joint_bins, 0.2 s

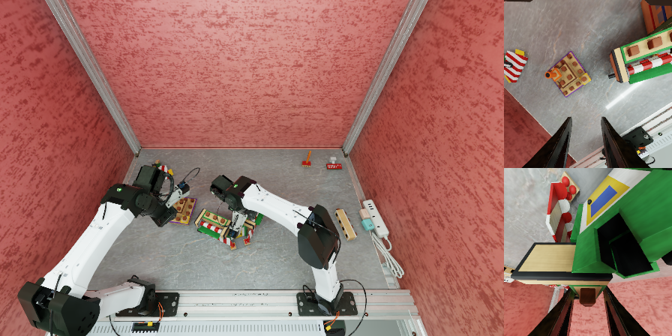R joints 51 113 99 -71 24 -105, 300 -36 131, 38 -18 -91, 41 91 -1, 40. L joints -15 70 70 -70 0 31, 248 239 192, 32 -9 -94, -69 -71 -17, 41. Camera -122 -36 893, 63 -1 -77, -1 -100 1

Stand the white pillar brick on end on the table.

130 128 136 119 127 130 109 128 128 128 128 128 128 109
